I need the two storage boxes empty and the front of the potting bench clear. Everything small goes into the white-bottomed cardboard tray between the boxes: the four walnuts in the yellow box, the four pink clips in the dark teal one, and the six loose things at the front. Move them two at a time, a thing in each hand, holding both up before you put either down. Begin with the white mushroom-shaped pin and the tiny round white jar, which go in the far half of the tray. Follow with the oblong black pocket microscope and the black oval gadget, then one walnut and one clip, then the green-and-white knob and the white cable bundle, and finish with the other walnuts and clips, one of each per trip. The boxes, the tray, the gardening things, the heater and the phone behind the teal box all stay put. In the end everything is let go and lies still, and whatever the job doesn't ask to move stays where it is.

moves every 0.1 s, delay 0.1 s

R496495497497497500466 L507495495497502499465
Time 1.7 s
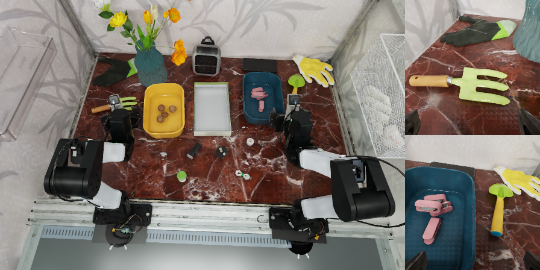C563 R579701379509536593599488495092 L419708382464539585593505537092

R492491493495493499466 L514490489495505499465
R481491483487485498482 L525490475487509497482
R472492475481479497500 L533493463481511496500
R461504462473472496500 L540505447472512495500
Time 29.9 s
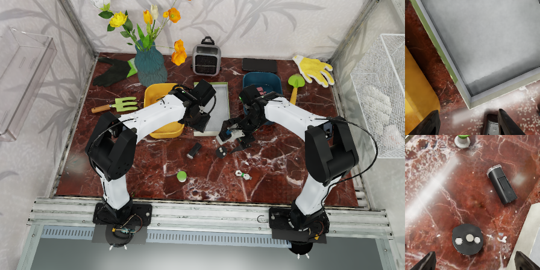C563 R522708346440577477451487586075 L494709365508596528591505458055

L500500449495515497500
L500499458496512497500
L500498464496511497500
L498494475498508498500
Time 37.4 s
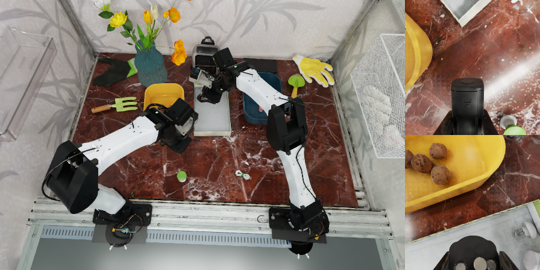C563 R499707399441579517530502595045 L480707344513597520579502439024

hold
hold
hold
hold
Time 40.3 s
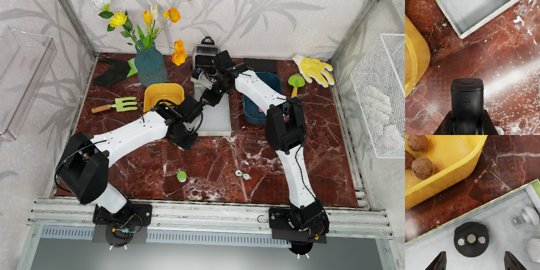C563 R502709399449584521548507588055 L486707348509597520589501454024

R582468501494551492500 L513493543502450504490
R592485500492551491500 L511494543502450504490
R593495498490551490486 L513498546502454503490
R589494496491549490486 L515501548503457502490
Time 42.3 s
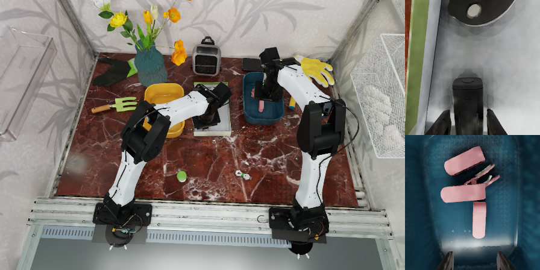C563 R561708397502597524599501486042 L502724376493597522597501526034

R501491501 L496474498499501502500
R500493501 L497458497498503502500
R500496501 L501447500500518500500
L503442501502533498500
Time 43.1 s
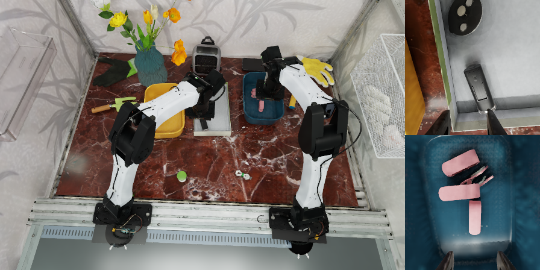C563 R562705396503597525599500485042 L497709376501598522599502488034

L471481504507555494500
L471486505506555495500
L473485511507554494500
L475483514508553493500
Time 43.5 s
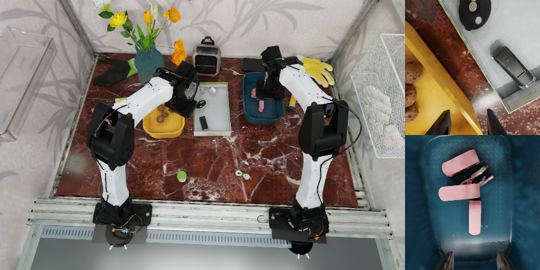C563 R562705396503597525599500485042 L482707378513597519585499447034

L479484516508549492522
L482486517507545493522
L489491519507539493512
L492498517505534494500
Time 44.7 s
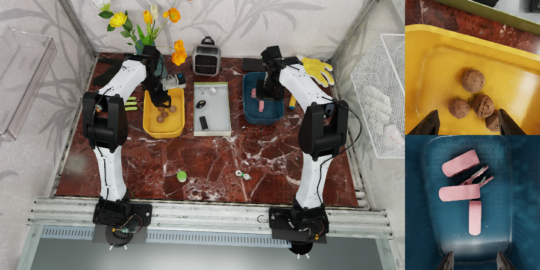C563 R562705397503597526599501485042 L464709393527596512535502406056

L507492501501503496500
L507492501501503496500
L506493501501503496500
L505495501501502497500
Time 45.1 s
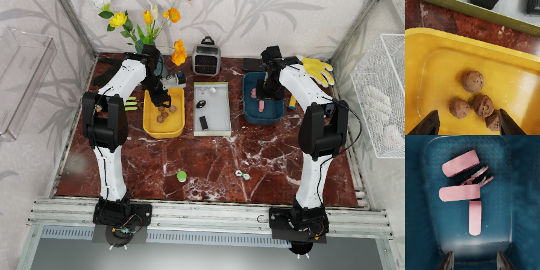C563 R562705397503597526599501485042 L465708393529595512533502406056

L503497500
L502499500
hold
hold
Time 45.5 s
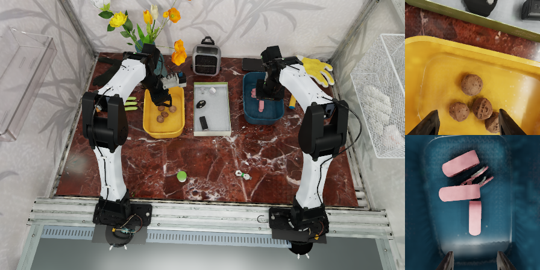C563 R562705397503597526599501485042 L466707393531594512532501405056

hold
R500509508501499500500 L505507504501499500500
R500517517502499501500 L511515508503498500500
R500532520503499501500 L513529509503499500500
R500545519503500501500 L512542509503499500500
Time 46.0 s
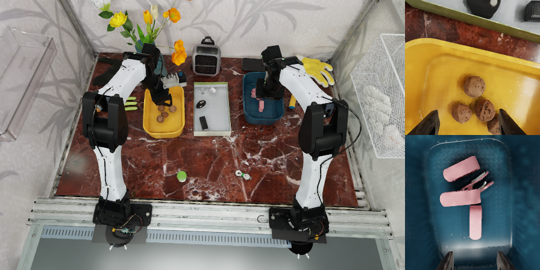C563 R562706399503596528599501485042 L466708394531594514532503405056

R499548510501499500500 L508546503
R499546502498499500500 L504543500499499501500
R500535498497499500500 L502530499
R500528495496499499500 L502520498499499501500
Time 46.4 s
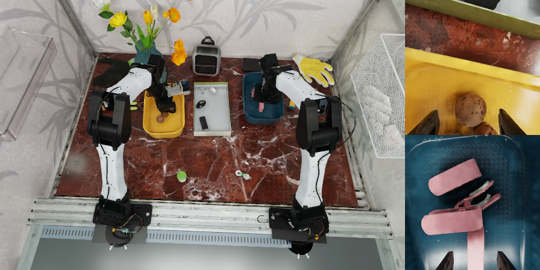C563 R562718401503596528599501484042 L469720394532594512531502405056

R500520494497499499500 L502514497
R500516495497499499500 L502510497
R500515495497499500500 L502509496
R500513496497499500500 L501509496
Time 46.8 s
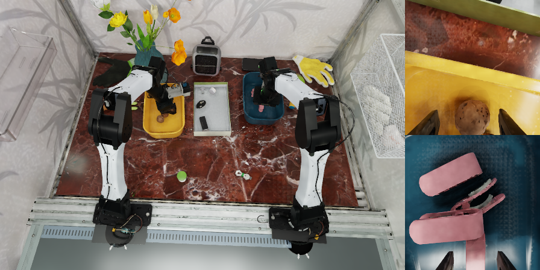C563 R563721401503596528599501484042 L469722394532594512531502405056

R500513495497499499500 L501509496
R500513494496499499500 L501509496
R500512494496499499500 L501508496
R500509496 L500506498
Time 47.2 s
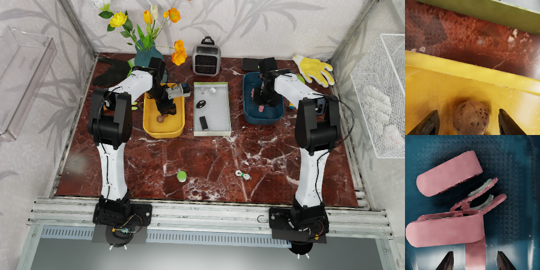C563 R563723401503596527599501484042 L469724394531594512531501405056

R500504497 L500503499
R499501498
hold
hold
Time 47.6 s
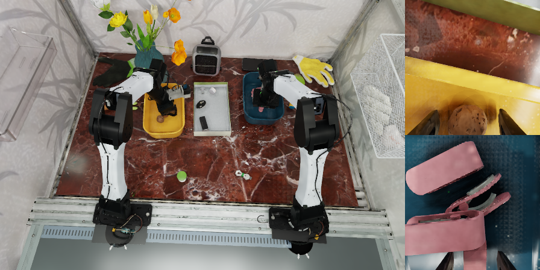C563 R563724400504597526599500485042 L469724393531594511532501405056

hold
hold
hold
hold
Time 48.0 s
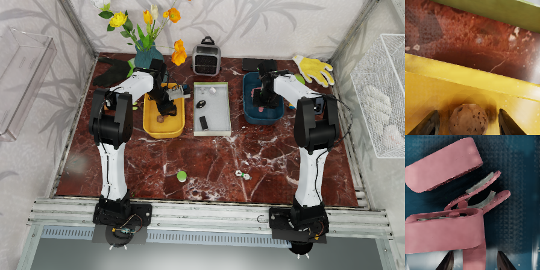C563 R563724400504597525599500485042 L469725393531594512532501405056

hold
R500499501501500501460 L500499500500500500460
R500499501501500501460 L500499500500500500460
R500499501501500500481 L500499500500500500464
R499499501501500500484 L500499500500500500470
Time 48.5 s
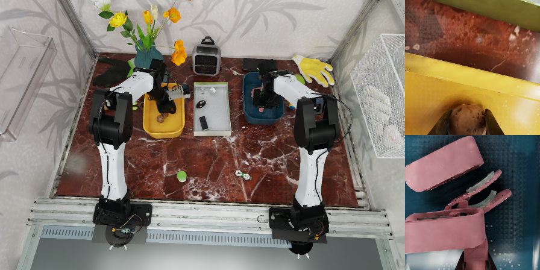C563 R563724400504597525599500485016 L468725393530595512532501405031

R500499501501500500484 L500499500500500500470
R500499501501500500484 L500499500500500500470
R501490501 L500491500
R500481500 L500482500
R499466496498498500490 L499467497499500500490
R498451492497496501490 L498453496499501500490
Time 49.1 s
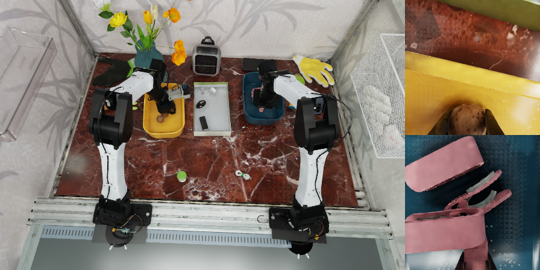C563 R563724399504597524599500485016 L468724393530595510532500405031

R487435492498481502490 L496442492
R478427489499467503490 L493436485
R461435488500458503490 L492441485503501499490
R447448487501455503490 L492447490505500499490
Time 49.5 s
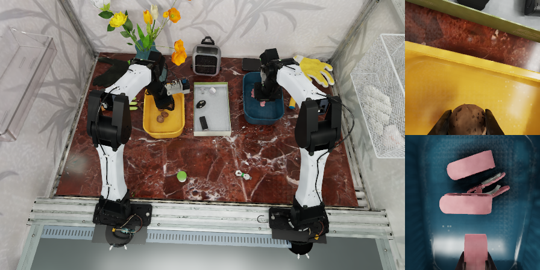C563 R559708400497597522600501507016 L468711390529595507532498405031

R434467482500454502490 L493462496505500499490
R430480479498454502490 L494474499504500499490
R432490481498456501490 L495480501504501499490
R435498483497457500490 L496481503505501499490
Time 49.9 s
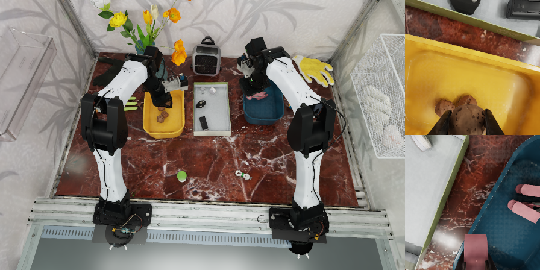C563 R540698397486597522589502546016 L467707388530595508532498405031

R440505489499461500490 L497481504505501499490
R441506494501463502490 L497481504505501499490
R451512495503468502490 L497481504505501499490
R460517496504472503490 L498485503504501499490
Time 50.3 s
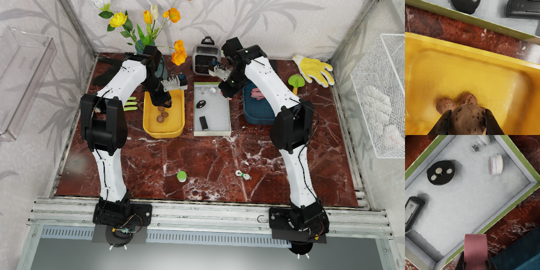C563 R520700396478596517564501576016 L466705388530595509532499405031

R472519492501477501490 L500491501
R477520494500481501490
R484519496499487500490 L501504499
R488513498500492499490 L501504499
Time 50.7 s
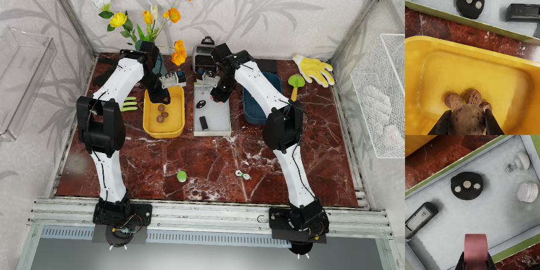C563 R513706394475596512546501589016 L466701389530595512531502405031

R490504500501496500490 L501504500
R492498501 L501504500
R493497501 L501503500
R495498501 L501503500
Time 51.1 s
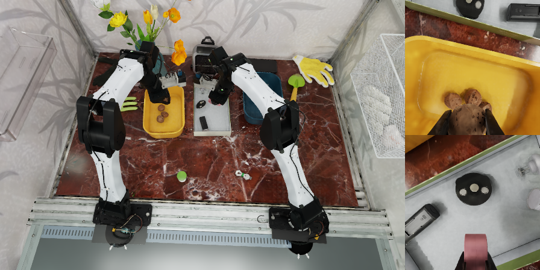C563 R512709393476596511543501590016 L466701389530595512531502405031

R495499501 L501503499
R495499501 L501503500
R495499500 L501503500
R497500499 L501503500
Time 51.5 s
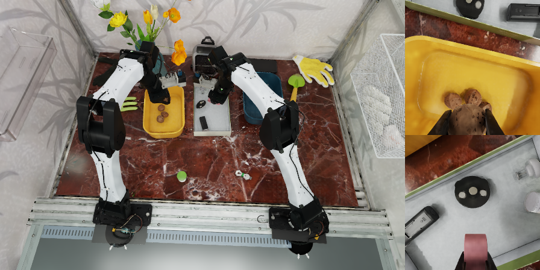C563 R511708394475596512542500591017 L466701389530595512531502405031

L501503500
L501503500
R502501499 L501503500
R502500499 L501503500
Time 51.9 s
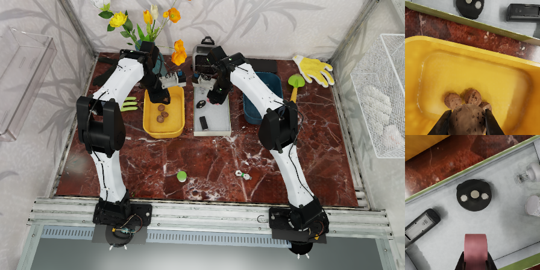C563 R510708394475596512542500591017 L466701389530594512531502405031

L501503500
L500503500
hold
hold
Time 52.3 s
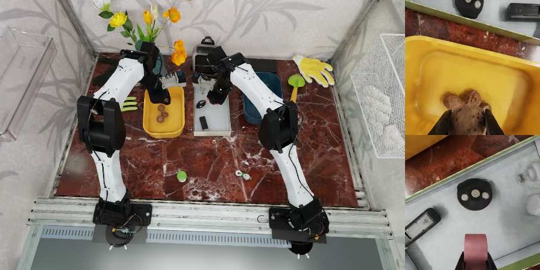C563 R510708394475596511542500591017 L466702389530595511531501405031

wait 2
R499508502500499501490
R498516504500497501490
R496527506501497502490
R494534508502497502490
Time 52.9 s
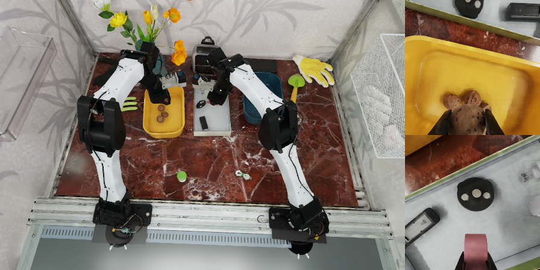C563 R510711393476596511540500591017 L466702389530595511531501405031

R495536505501499502490
R496529505501500502490
R497521503500500502490
R498515501499500501490
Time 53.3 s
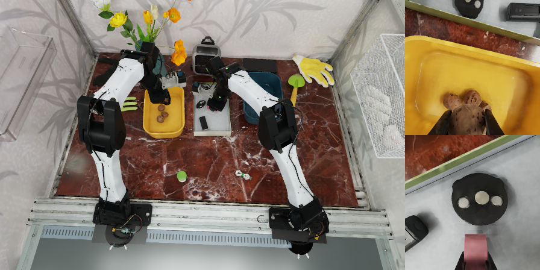C563 R510722393476597509539501592017 L466702389530595511531501405031

R499510500499500501514
R499508499499500501511
R499507499499500501509
R499505500
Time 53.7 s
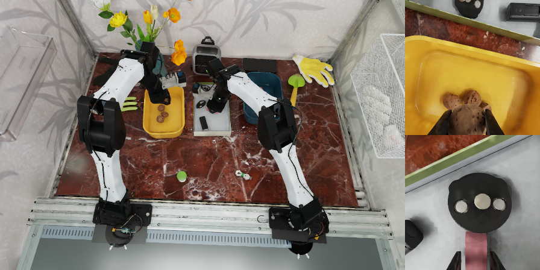C563 R510723393476597509539501592027 L466702389530595511531501405031

R499503500
R499503500
R499495500
R500485500
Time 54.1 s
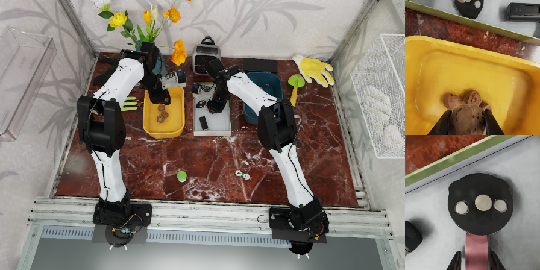C563 R510724393476597509539501592027 L466702389530595511531501405031

R502469498499501500500
R503455496498501499500
R504441492501502501500
R506436488504502502500
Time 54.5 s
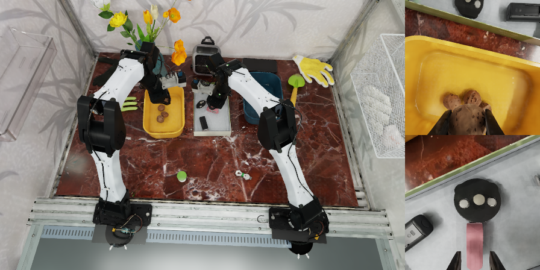C563 R509714394475596511539500592027 L466702389530595511531501405031

R516454467503503502500
R521461454505503503500
R527472441506504503500 L510494496
R522479444509503504500 L519488493
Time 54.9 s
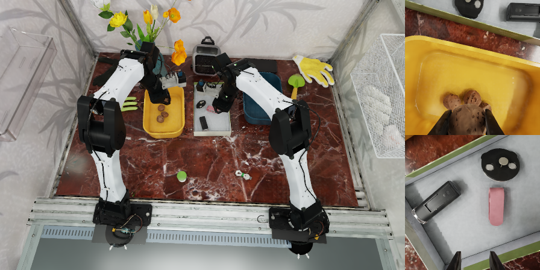C563 R517707381477597506541504591027 L466702389530595511531501405031

R521489442509503504520 L533482490500498500490
R522495442507503502520 L544476489501497501490
R525497441506503502511 L558481495502494502490
R525496442506503502500 L565489500503491503490
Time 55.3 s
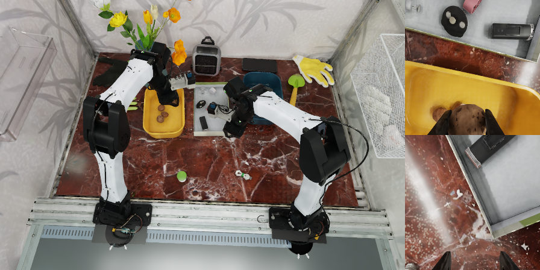C563 R526708356477597506541504591046 L477699385531595509530499405031

R526496444506503501500 L568503503501492504490
R525496447505503500500 L567517505498493505490
R522495455504503500500 L566522515499494504490
R520495460503503500500 L567520523501495503490
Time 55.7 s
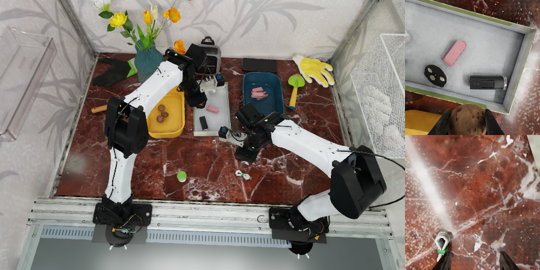C563 R536710332477597507541503591046 L505701383530595508529499404031

R516495468503503500500 L558524529505496499490
R515495471503503500500 L550529529508498497490
R510495479502501500500 L528538517506499498490
R506495484502500501500 L517539515506500498490
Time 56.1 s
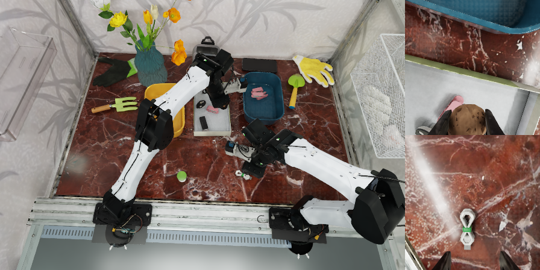C563 R539710323476597508541503591046 L522710389532594510529500404031

R503495492 L507535510505499499490
R502496495 L504530507504499500490
R502496498 L502520505503499500490
R502496499 L501513503503499501490
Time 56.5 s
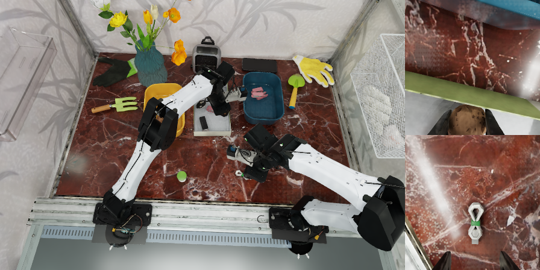C563 R540710320476597508540503591046 L523723388531595508529499404031

R502496499 L501508503503499501514
R502496499 L501504503503499501511
R502496499 L501501504503499501509
R502498500 L501500504503499501500
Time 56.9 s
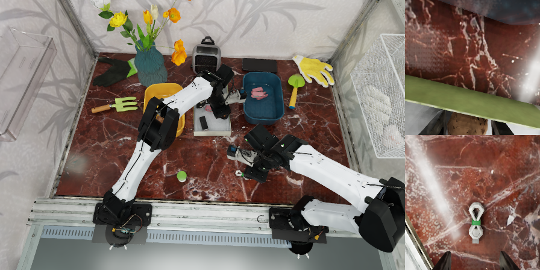C563 R540709320475596509541503591046 L523725388531595508529499404042

L501500504503499501500
L501500504503499501500
L501491503
L500482502
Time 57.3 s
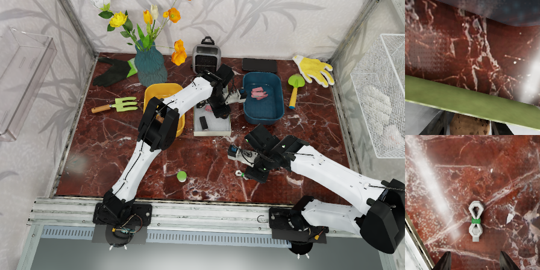C563 R540709320475596509541502591046 L523725389531595510529500404041

L499464500500499501500
L498448498499498501500
L498434495503495496500
L495435487505492493500
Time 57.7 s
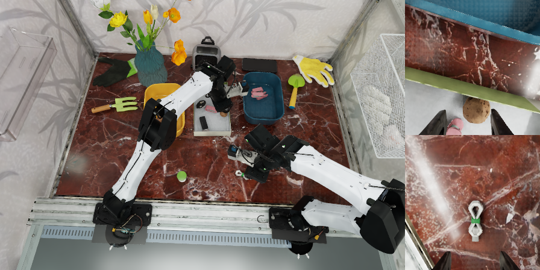C563 R540709320475596509541502591046 L524713391533594513530503405041

L481457466506490492500
L477461457511489488500
L471470448513489487524
L473475450514489486524
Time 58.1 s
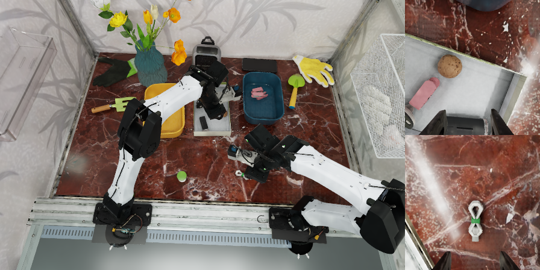C563 R540709320475596509541502591046 L514708375532594513538500408047

L473485451513489487513
L471492448511489489500
L469495447510489490500
L468496446509489490500
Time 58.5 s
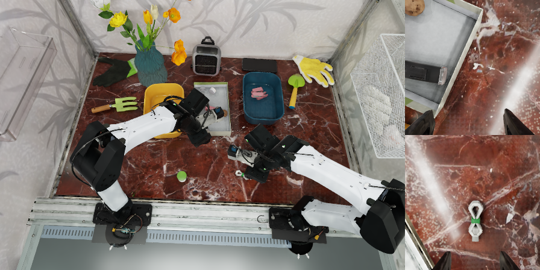C563 R540709320475596509541502591046 L500710352536591521546502411065

L467496449507489491500
L468498451506489493500
L472496458505490494500
L474496463505491495500
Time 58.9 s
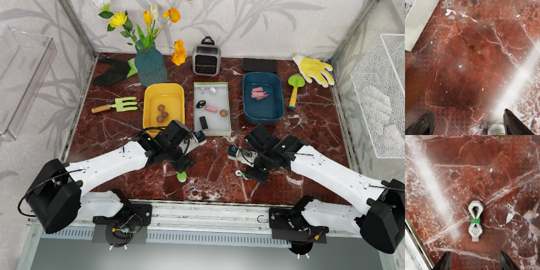C563 R540709320475596509541502591046 L487712332539588527553502415065

L479495471504492496500
L481496476503493497500
L488496481502497497500
L494496485502500497500
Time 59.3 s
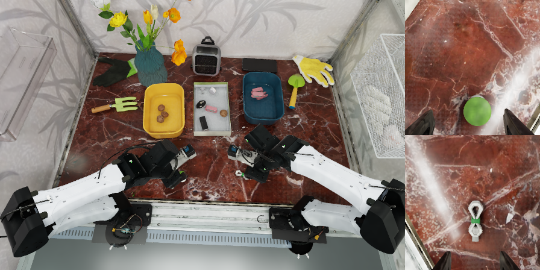C563 R540709320475596509541502591046 L481710320544584531556502417065

L497497492
L498498497
L497498500
L497498501
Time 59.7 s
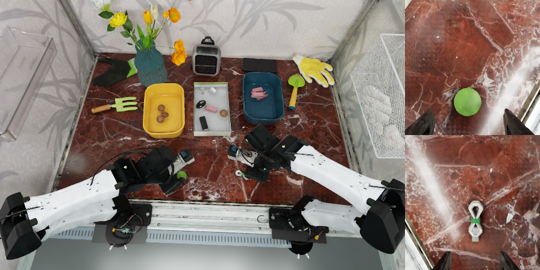C563 R540709320475596509541502591046 L481710317546583531554501416065

L498498501
L498498501
hold
hold
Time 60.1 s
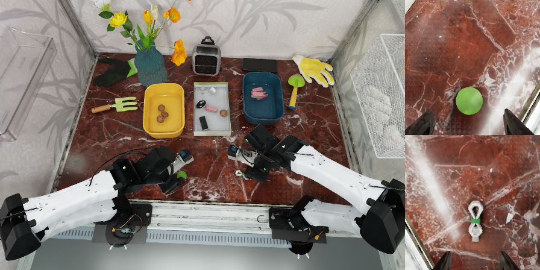C563 R540709320475596509541502591046 L480709318546583532555502417065

hold
hold
hold
R492506506502501501500 L508504505501501498500
R485513511503501502500 L514508510502501496500
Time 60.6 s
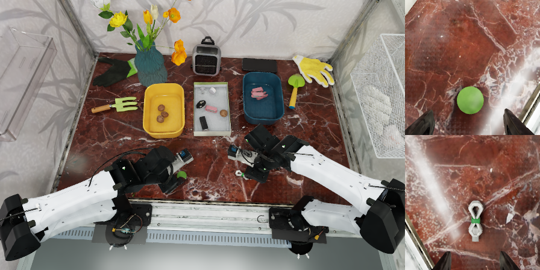C563 R540709320475596509541502591046 L480709318546583532556502417065

R483525512504501503500 L517516512503501495500
R485533511504500504500 L518520512504501494500
R492533506503500503500 L513520509503501495500
R494528504502500503500 L510517507503501495500
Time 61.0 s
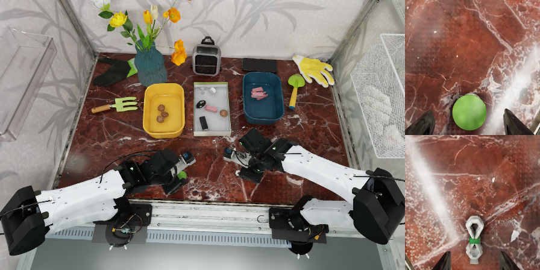C563 R537717322475596510541501591046 L481718319544584532556502417065

R497520502501500502500 L508510505502501496500
R500515499500500500500 L504509503501501498500
R500508499 L504503503
R500504499 L504500503
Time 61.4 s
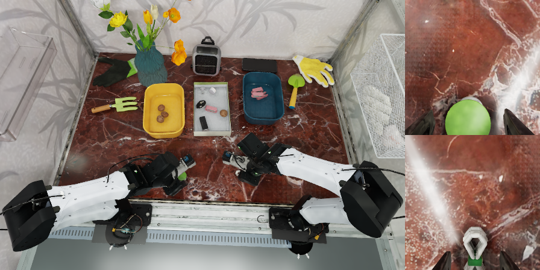C563 R537724322476596510541501591046 L481723319544584532556502417065

R500502499 L504498504
R501502499 L504499503
R501502498 L503499503
R501502498 L503499503
